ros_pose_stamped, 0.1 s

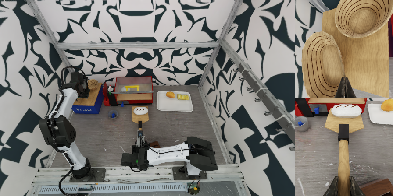R 164 -13 117, 83 5 -56, 6 -100 -1, 19. L 474 405 208, 51 35 -78, 0 -91 -41, 2. Camera -120 -47 884, 63 -1 -78, -2 -100 0
right_pose: {position: {x: 0.1641, y: -0.0132, z: 0.1174}, orientation: {x: -0.883, y: -0.023, z: -0.469, w: 0.018}}
right_gripper: {position: 0.0189}
left_pose: {position: {x: 0.4744, y: 0.4049, z: 0.2082}, orientation: {x: -0.943, y: 0.056, z: -0.261, w: 0.201}}
left_gripper: {position: 0.0022}

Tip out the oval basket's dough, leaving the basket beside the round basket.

right_pose: {position: {x: 0.1687, y: -0.0161, z: 0.1240}, orientation: {x: -0.870, y: -0.021, z: -0.492, w: 0.011}}
right_gripper: {position: 0.0000}
left_pose: {position: {x: 0.4745, y: 0.4050, z: 0.2080}, orientation: {x: -0.943, y: 0.056, z: -0.261, w: 0.201}}
left_gripper: {position: 0.0000}
